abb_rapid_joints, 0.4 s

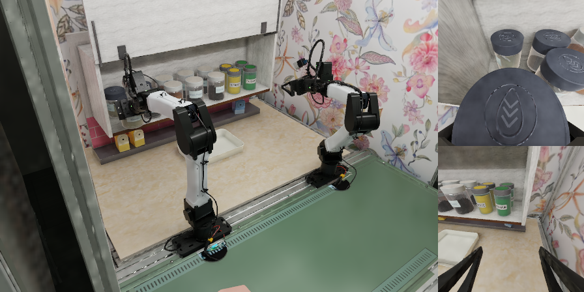R joints -26 53 43 -7 -32 -9, 327 -364 277, 96 13 -26, 13 -99 -1, 85. L joints 5 89 81 -24 5 3, 470 329 287, 86 -2 -51, -3 -100 0, 86. Camera -668 694 866, 69 -47 -54, -56 -83 0
T_ROB_R: MoveAbsJ [-25.6,53.4,42.6,-7.3,-31.7,-9.4], vmax, fine, tool0;
T_ROB_R: g_MoveTo 85.2;
T_ROB_L: MoveAbsJ [5.2,89.1,81.2,-23.6,5.5,3.1], vmax, fine, tool0;
T_ROB_L: g_MoveTo 86.2;

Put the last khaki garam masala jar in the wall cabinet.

T_ROB_R: g_MoveTo 85.4;
T_ROB_L: MoveAbsJ [4.3,101.8,91.5,-19.6,4.1,2.1], vmax, fine, tool0;
T_ROB_L: g_MoveTo 65.5;
